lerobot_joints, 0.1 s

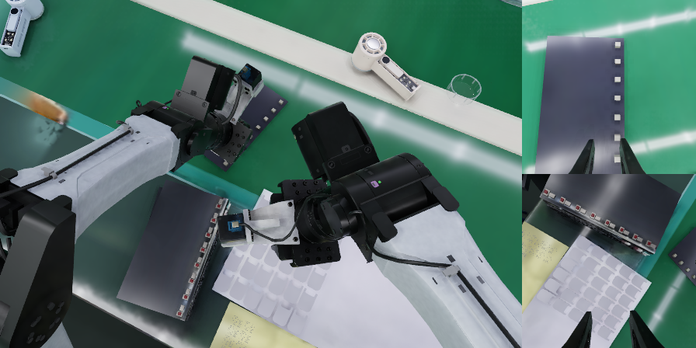R joints 26 82 66 -61 -22 -74, 230 -45 158, 3 43 -90, 97 19 12, 36. L joints -22 113 74 -19 5 10, 441 33 52, 46 -28 -84, -56 -83 -3, 26. Camera 98 -30 699, 37 2 -93, 5 -100 0
{"right_j1.pos": 26.4, "right_j2.pos": 81.6, "right_j3.pos": 66.5, "right_j4.pos": -61.5, "right_j5.pos": -21.7, "right_j6.pos": -73.9, "right_grip.pos": 38, "left_j1.pos": -22.0, "left_j2.pos": 113.2, "left_j3.pos": 74.2, "left_j4.pos": -18.7, "left_j5.pos": 5.0, "left_j6.pos": 10.2, "left_grip.pos": 27}

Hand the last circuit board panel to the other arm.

{"right_j1.pos": 24.0, "right_j2.pos": 79.5, "right_j3.pos": 64.6, "right_j4.pos": -58.6, "right_j5.pos": -25.8, "right_j6.pos": -69.3, "right_grip.pos": 39, "left_j1.pos": -23.1, "left_j2.pos": 115.2, "left_j3.pos": 74.8, "left_j4.pos": -15.5, "left_j5.pos": 6.8, "left_j6.pos": 9.5, "left_grip.pos": 27}
